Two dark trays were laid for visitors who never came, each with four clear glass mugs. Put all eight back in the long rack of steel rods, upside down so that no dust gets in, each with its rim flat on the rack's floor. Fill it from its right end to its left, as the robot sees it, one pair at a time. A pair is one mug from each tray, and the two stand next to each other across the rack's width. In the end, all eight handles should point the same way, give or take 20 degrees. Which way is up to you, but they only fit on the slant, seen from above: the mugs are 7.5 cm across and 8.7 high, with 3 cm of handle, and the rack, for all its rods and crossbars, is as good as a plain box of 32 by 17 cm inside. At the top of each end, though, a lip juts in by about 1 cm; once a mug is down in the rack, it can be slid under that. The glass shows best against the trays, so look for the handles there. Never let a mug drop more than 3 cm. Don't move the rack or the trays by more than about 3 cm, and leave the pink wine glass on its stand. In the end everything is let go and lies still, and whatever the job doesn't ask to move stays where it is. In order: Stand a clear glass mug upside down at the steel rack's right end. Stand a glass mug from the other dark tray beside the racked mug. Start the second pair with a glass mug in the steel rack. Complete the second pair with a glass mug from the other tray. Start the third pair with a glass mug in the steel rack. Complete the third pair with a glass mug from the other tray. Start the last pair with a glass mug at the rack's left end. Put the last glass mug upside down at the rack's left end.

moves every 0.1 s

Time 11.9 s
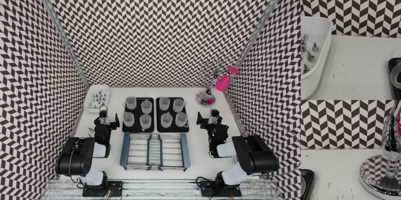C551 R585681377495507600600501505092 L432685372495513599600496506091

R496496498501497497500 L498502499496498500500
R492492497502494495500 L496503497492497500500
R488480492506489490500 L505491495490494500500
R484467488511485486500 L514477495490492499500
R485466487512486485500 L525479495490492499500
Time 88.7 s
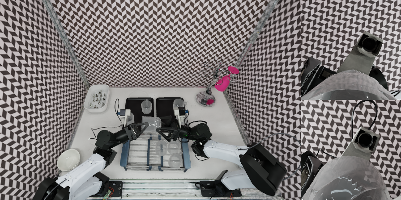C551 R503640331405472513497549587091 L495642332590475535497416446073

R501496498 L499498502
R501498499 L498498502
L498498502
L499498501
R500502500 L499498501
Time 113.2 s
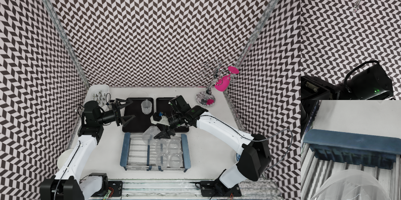C551 R499664330420556478478508597066 L476643352590506543494404527091

R498521488509483478490 L498500509502495501500
R497519489509483478490 L498500508502495501500
R498519489509483479490 L498500508502495501500
R498519490508483478490 L498500508502495501500
R499517490507485480490 L498500507502496501500
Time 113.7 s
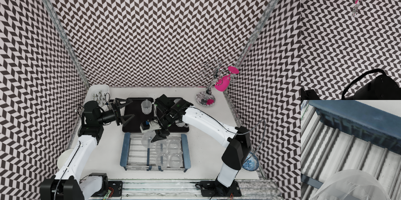C551 R494670327443578474459501591066 L476643354588506546493404526091

R499515492505487483490 L499500505
R502513492503490486490 L500501503
R503510494501493489490
R502509495500494492490
R499507495500495494490
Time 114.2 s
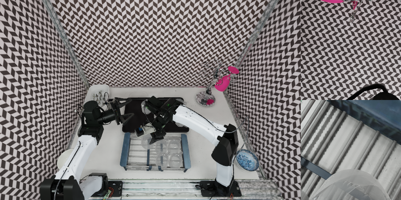C551 R492674325456586474449500586066 L475642355587506549493403524091

R497507495500495494490 L501502499
R496506495499495495490 L501502499
R498505495498496496490 L501502500
R502505496497498496490
R504504497497499497490
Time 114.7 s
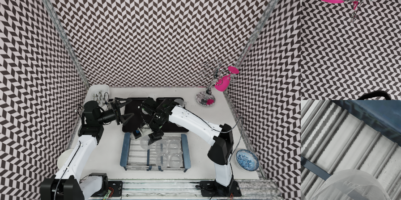C551 R490675325460588475445499584066 L475643355587506549493403524091

R503503497496499497490
R502503497496499498490
R502503497496500498490
R502503496497500498490
R502502497497500499490
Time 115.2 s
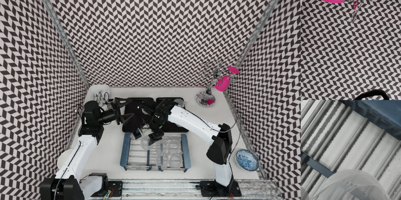C551 R491675324463589474445501583066 L475643355587506549493403524091

R501500498
hold
hold
R499498499
hold
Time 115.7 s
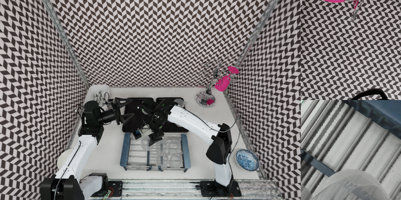C551 R491675324463589472445503583066 L475643355587506548493403524091

hold
hold
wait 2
R497503502501500501490
R495505504502500502490
R494514505502501503490
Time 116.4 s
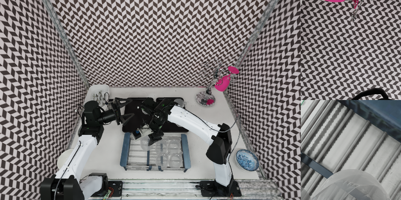C551 R490676324462588472444502583066 L475643355587506548493403524091

R494524504502501502490
R496533503
R496532503502500502490
R496532504503501503490
R496532504502501503490
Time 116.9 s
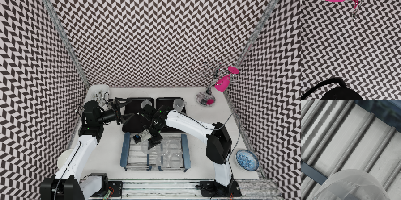C551 R490689324463588471444504583066 L475643355587506548493403524091

R496521504502501503490
R498516504502500503490
R501517502501500501490
R504517500
R508514500
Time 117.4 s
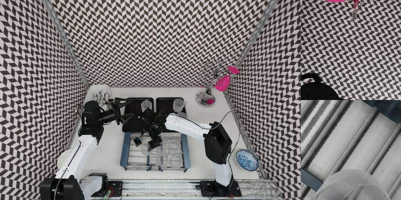C551 R490696324462588472444502583066 L475643355587506548493403524091

R510510502
R509508502
R509503503
R509500503
R509499503
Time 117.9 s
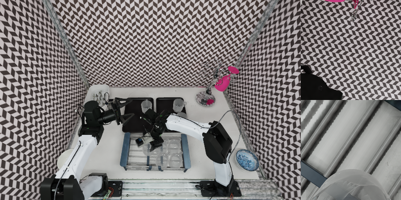C551 R493699325463588471444504583066 L475643355587506548493403524091

R511499503
R511498503
R511499501
R511499501
R510500500
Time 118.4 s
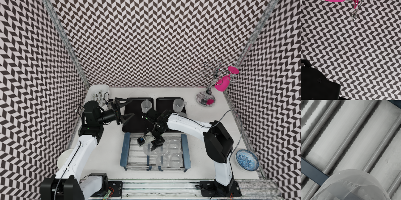C551 R493699325461587470444503583066 L475643355587506548493403524091

R510500500
R510500500502501498490
R509500500502501497490
R510500501502501497490
R508500501502501498490
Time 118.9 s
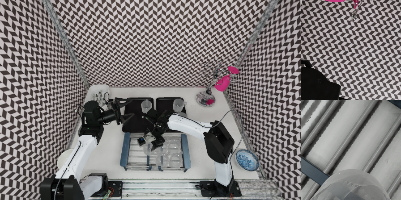C551 R494699325460587471444502583066 L475643355587506548493403524091

R507500502502501498490
R506500502
R503500502
R503500501
R503500501
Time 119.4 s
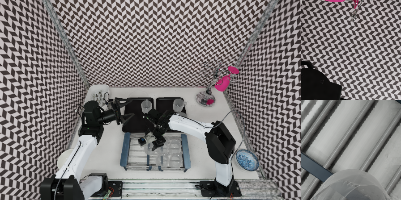C551 R495699326461588473444501583066 L475643355587506548493403524091

R503500500
R502500500
hold
hold
hold
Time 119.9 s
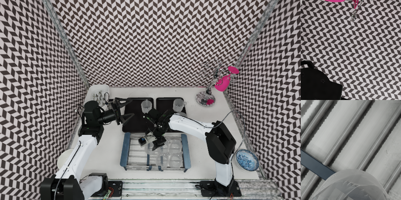C551 R495699326461588473445501583066 L475643355587506548493403524091

hold
hold
hold
hold
hold
R499500499499500500514
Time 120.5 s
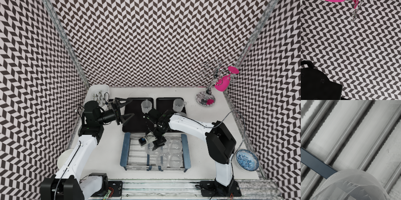C551 R496699326462588473445501583066 L475643355587506548493403524091

R500500499499500500510
R500500499499500500509
R497500501
R497497501 L507500495500503500500
R497494502502500503500 L514500491500505500500
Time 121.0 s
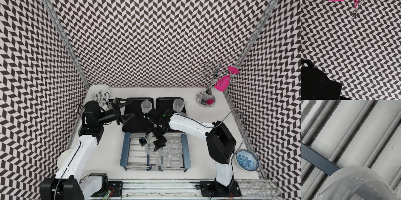C551 R497699326463589472445503583076 L476643354588506547494403525091

R496485502503500505500 L524500485500509500500
R496478502505500506500 L529499482500511500500
R497471502506500508500 L522499486500508500500
R497468502507500509500 L512499492500505500500
R498463501508500510500 L503499498
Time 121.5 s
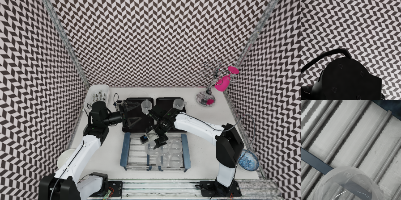C551 R496688326455587479445492583076 L485643349593506536497403526091

R499461501508501510500
R499474501506501507500
R500481506504505506500
R501486511503510505500
R505491519501518505516
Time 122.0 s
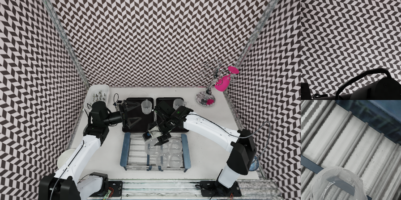C551 R498676327447584487450482585079 L485643349593506536497403526091

R507495524501524504516
R509500529500527504508
R508503531499529503500
R509504532499530503500
R508502533499530504500
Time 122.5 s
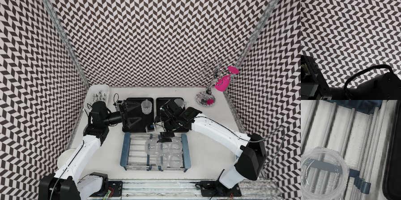C551 R503675334444583501476483596091 L485643349593507536497404526091

R509501533499530504500
R509500533500531504500
R510501533500531504500
R511501532500531504500
R511500534500531504500
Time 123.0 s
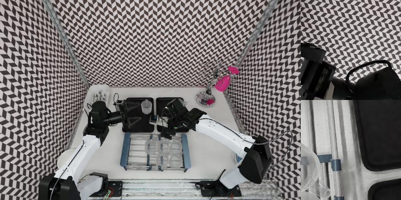C551 R509676344446582519515487598091 L485643349593506536497403526091

R512500534500531504500
R512500533500531504500
R513501533500532504500
R513500533501532504500
R514501533501532504500
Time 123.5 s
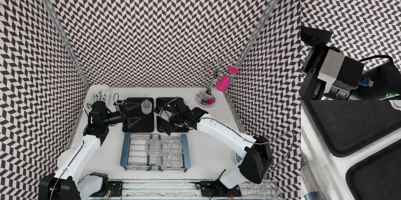C551 R516676353455582534548491587091 L485643349593506536497403526091

R514501533501532504500
R514501534501532504500
R514501535501532504500
R513501537501532503500
R513501536501532503500
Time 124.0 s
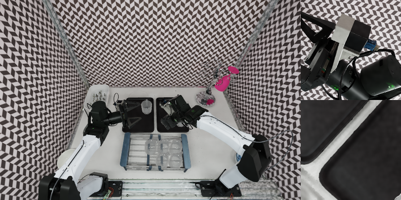C551 R522675361466582546576495565091 L485643349593506536497403526091

R514502534500532502500
R515504532500532502500
R516505532499532502500
R517506531499532501500
R517506531499532501500
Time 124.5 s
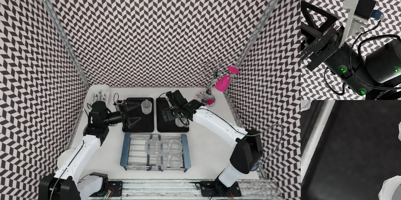C551 R528675371482584552594499534091 L485643349593506536497403526091

R518506530499532501500
R519507529499531500500
R520507528499531500500
R520508527499532499500
R519509525498532499500
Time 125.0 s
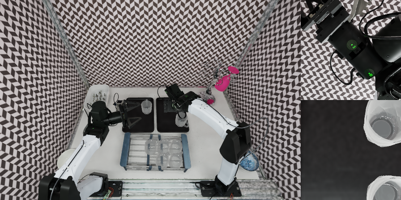C551 R535674379498585552600502500091 L485643349593506536497403526091

R519509524498530499500
R516510517499523498500
R515511516500520498500
R511510515500517497500
R508509519501516498500
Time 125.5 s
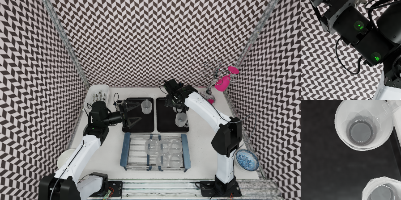C551 R539674384509587548597504475091 L485643349593506536497403526091

R508510518501514497500
R508511514501511497500
R507510514501510497500
R505510516502509497500
R504510518502509497500
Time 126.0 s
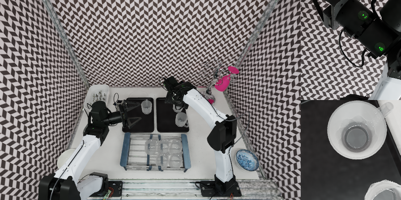C551 R540674387512588547593506465091 L485643349593506536497403526091

R504511516502508497500
R504511513502506496500
R504511510502504496500
R503510510502503496500
R503510510502503496500
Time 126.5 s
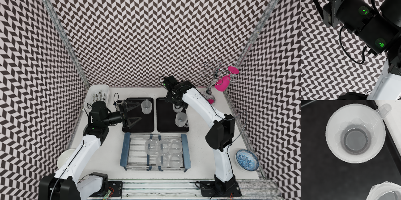C551 R541674388514588546592506462091 L485643349593506536497403526091

R503510510502503496500
R502509510502502496500
R501505508502502498500
R500500506
R499497504
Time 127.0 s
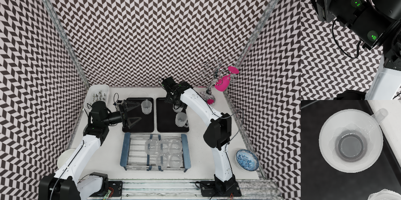C551 R542677390518587546591502459091 L485643349593506536497403526091

R499497502
hold
hold
hold
R499504504501499501500
R498508509502499502500
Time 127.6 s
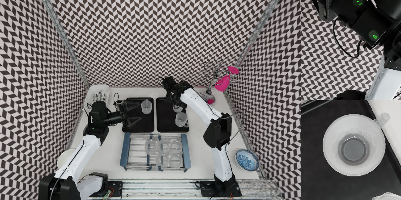C551 R541677391517586548591505459091 L485643349593506536497403526091

R500522514502499502500
R503536515
R504544514
R503544514
R501539512499497500500
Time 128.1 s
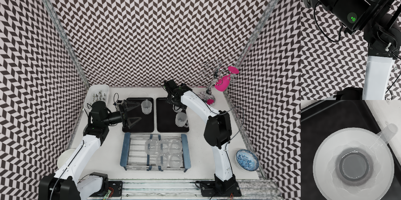C551 R545688397519585549590505457091 L485643349593506536497403526091

R500535509498496500500
R500530510498496500500
R502527511497496500500
R501522507497497500500
R502520506497497500500
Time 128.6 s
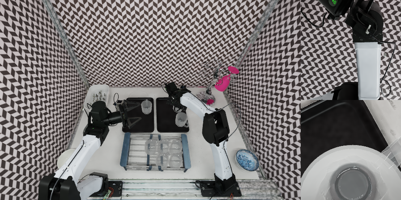C551 R547697402520585549590504457091 L485643349593506536497403526091

R500515507497496501500
R500514507498496501500
R500513506497497501500
R499511506498497501500
R497509506498497501500
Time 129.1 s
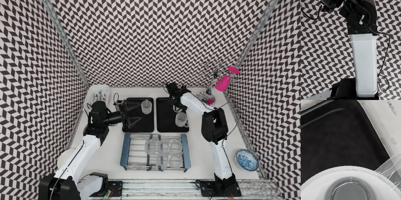C551 R549700404520585549590503457091 L485643349593506536497403526091

R498509505498497501500
R498509505498497501500
R498509503498497501500
R497508502498497502500
R496506501498497502500
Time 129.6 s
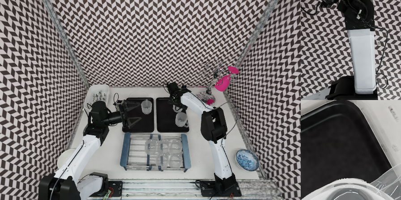C551 R550701406520585548590503457091 L485643349593506536497403526091

R495506500498497502500
R495505500498497501500
R495506499498497501500
R495506499498497501500
R496505498498497501500
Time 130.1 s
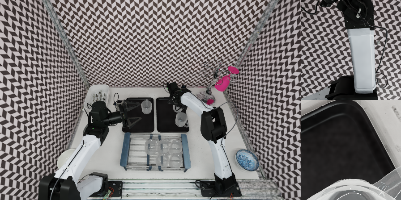C551 R549702407519586548591503458091 L485643349593506536497403526091

R497504499
R498503499
R499502499
hold
hold
hold
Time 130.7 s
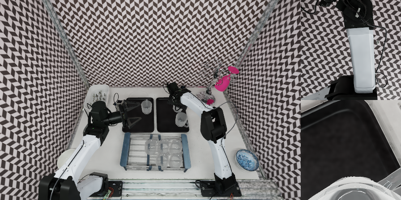C551 R549703406518586548591504460091 L485643349593506536497403526091

R500501499500500500460 L503500498
R501501499500500500460 L507500495500502500500
R500501499500500500460 L509500494500503500500
R500501499499500500460 L509500494500503500500
R501501498499500500460 L506500497
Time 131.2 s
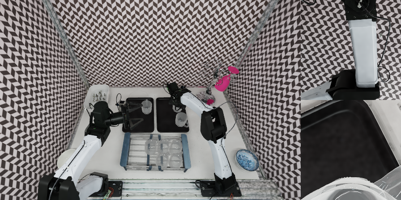C551 R549703407518586548591504460073 L488643347595506532498403526091

R501500497498500499490 L503500499
R502492494
R503483492496500498490 L501500501
R503469492496500499490
R502454494498500500490
